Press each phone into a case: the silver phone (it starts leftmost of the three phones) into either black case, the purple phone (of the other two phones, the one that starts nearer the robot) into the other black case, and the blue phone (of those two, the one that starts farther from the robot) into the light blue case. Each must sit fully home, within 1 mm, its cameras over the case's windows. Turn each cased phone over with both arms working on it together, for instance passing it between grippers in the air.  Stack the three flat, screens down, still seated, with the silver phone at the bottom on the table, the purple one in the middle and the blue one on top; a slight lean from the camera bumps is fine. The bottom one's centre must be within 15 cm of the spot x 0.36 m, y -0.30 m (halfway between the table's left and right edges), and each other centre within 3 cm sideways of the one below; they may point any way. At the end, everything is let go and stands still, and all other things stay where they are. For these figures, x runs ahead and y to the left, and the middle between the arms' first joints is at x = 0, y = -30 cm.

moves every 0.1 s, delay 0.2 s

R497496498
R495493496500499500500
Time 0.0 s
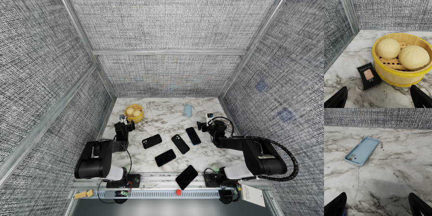C550 R585682363485545588599503515095 L428678360478536591598505522095

R488490491499492496500
R482487486499485493500
R468489476497475488500
R455493467495466484500
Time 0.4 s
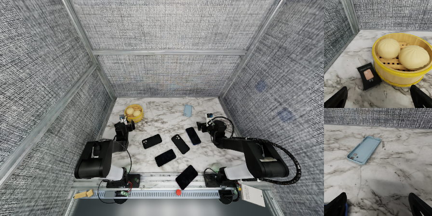C550 R583681361482546587598501519095 L428678360478536591598505522095

R441498456494461482500
R435502450493459481500
R433505445493460481500
R435506444493463481500
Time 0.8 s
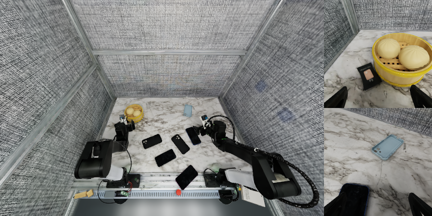C550 R567678350462553576585488551095 L428678360478536591598505522095

R438507444493465482500
R441507446494468482500
R444509448495470482500
R446509449496471482500
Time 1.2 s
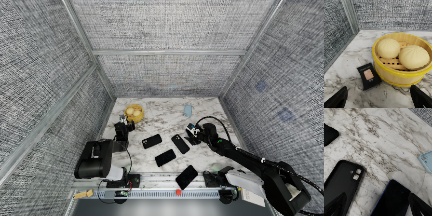C550 R544679332445565552553480582095 L428678360478536591598505522095

R447512450495471481500
R448512452496471480500
R450512454496469479500
R453512455496467479500
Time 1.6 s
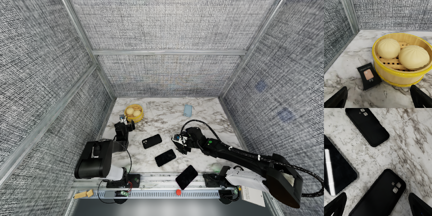C550 R523682314442577528517478596095 L428678360478536591598505522095

R463513462496467480500
R472514466496468480500
R486514473495472483500
R493512476495474485500
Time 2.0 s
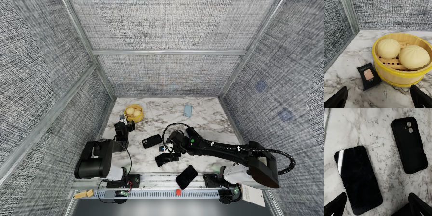C550 R507685303451587508481480596095 L428678360478536591598505522095

R501511480495481488500
R503509483495486491500
R505507486496491494500
R505504489496494496500
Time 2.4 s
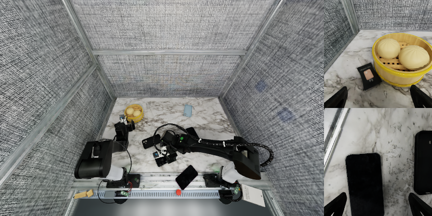C550 R503688299461592498460485590095 L428678360478536591598505522095

R504502491497496497500
R503501492496497497500
R502501492496497498500
R502501492496497498500
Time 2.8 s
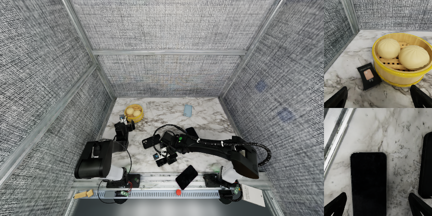C550 R504689298462593497457486589095 L428678360478536591598505522095

R502501493497498498500
R502501495
R501501497
hold
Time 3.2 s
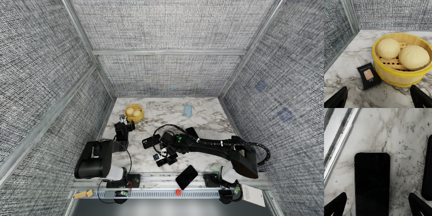C550 R504689297464593493455489589095 L428678360478536591598505522095

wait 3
R498502501
R496504501500501498500
R497512501498501496500
R497519501497501493500
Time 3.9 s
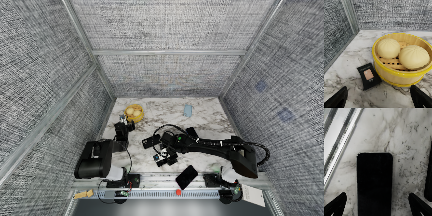C550 R504689296465593492455490589094 L428678360478536591598505522095

R503523500497501492500
R506523498497501492500
R507516498498501494500
R505511499499501496500
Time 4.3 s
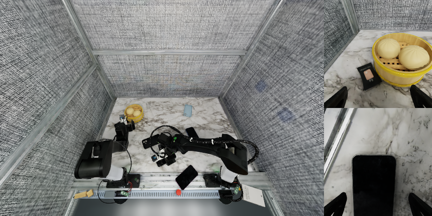C550 R504696296471595489454497589094 L428678360478536591598505522095

R504506500499502497500
R503503500
R503502500
R502501501
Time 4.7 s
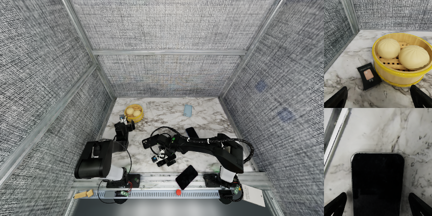C550 R504698296474596488454499589094 L428678360478536591598505522095

R502501500
R502501500
R503502500
R502501501
R502501501
R502501501
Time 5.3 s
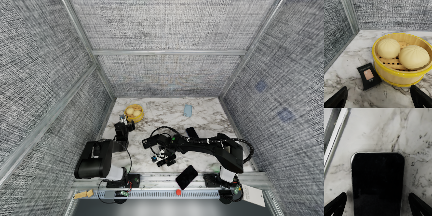C550 R505698295474596487455500589094 L428678360478536591598505522095

hold
hold
hold
R501501501501500500460
R501501501501500500460
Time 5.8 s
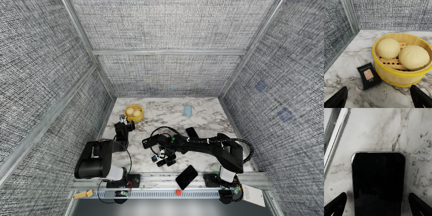C550 R505698295475596487455500589094 L428678360478536591598505522095

R501501501501500500475
R501501501501500500481
R501501500501500500481
R501501500501500500481
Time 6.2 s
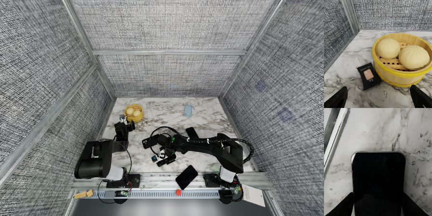C550 R505698296475596488455500590071 L428678360478536591598505522095

R500496501
R500491501
R498478505
R496465510
R485454526500500501490
R475448540500501503490
R471460554499501503490
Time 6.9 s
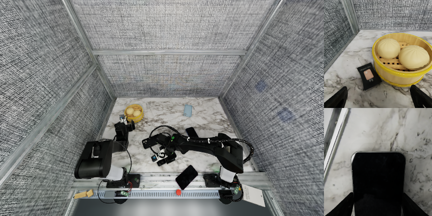C550 R501690300475596489456499590071 L428678360478536591598505522095

R474477556497500500490
R478495550495499498490
R479502544494498498490
R484508531495498500490
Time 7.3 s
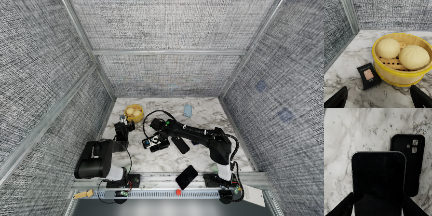C550 R491684319473596493460496592071 L428678360478536591598505522095

R488510521495498501490
R495509507495498502490
R495505501496498503490
R495497499497498504490
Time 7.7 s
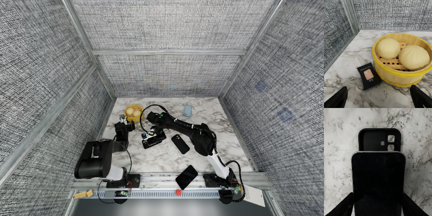C550 R488691329477597490460500592071 L428678360478536591598505522095

R494494499497498505490
R495494499497498505490
R495493499497498505490
R495494499497498505490
R495494499497498505490
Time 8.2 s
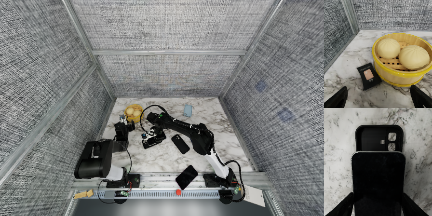C550 R487691329477597490460500592071 L428678360478536591598505522095

R495494500498499504490
R496495500499499503490
R496495500
R497496500
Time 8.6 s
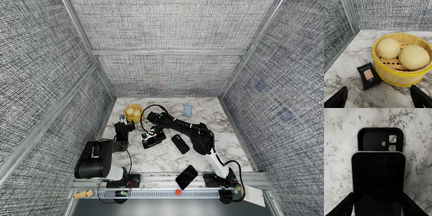C550 R487691328474596487459501591071 L428678360478536591598505522095

R498498501
hold
hold
hold
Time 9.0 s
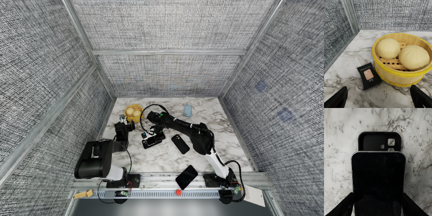C550 R486690329473595487458500591071 L428678360478536591598505522095

hold
R496502498
R492503496
R483505492501500500490
R478508489
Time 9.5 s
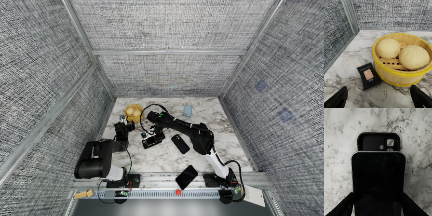C550 R485690329472595488458500591071 L428678360478536591598505522095

R479509488
R483509490501501500490
R493505495
R497502499
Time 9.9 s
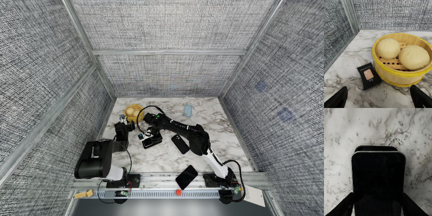C550 R479693326472595487457500590071 L428678360478536591598505522095

hold
hold
hold
R501502499
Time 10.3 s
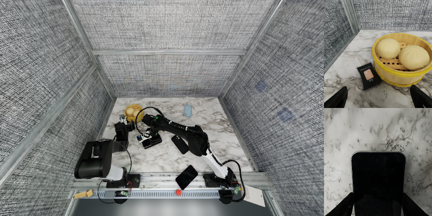C550 R478693326471595487457499590071 L428678360478536591598505522095

R502502500
R503501501
R502500501
R501498501
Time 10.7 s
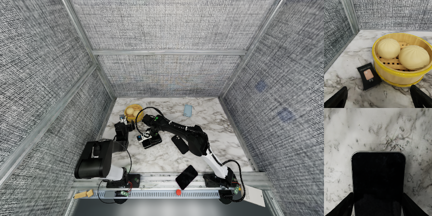C550 R478693326472595488458499591071 L428678360478536591598505522095

R500498501
R500498500
R500498500
R500498500
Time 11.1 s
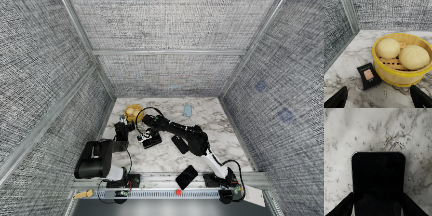C550 R478694326472595489459499591071 L428678360478536591598505522095

R500500499
R501503499500500499490
R501505499
R500506499499500499490
R501508498
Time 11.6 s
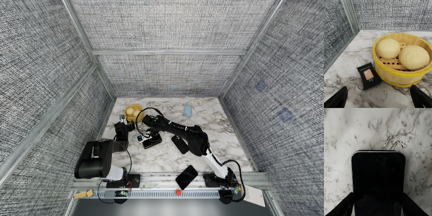C550 R479695326473596489459499591071 L428678360478536591598505522095

R501509498498500498490
R501509498
R501508498
R501507498498500498519
R500506498498500499519
